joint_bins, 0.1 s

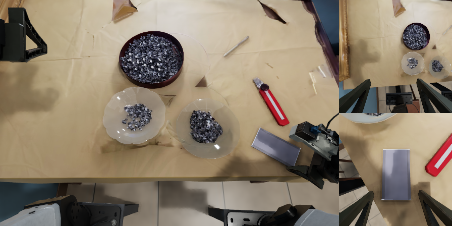R joints -50 91 43 -55 -29 -114, 182 -320 27, 25 46 -86, 88 -48 0, 92. L joints 12 76 98 -85 7 10, 271 266 309, 46 -2 -89, -1 -100 2, 92. Camera 59 1 549, 40 3 -92, 4 -100 -2

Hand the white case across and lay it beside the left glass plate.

128 130 127 131 128 128 255 128 128 128 128 128 128 255
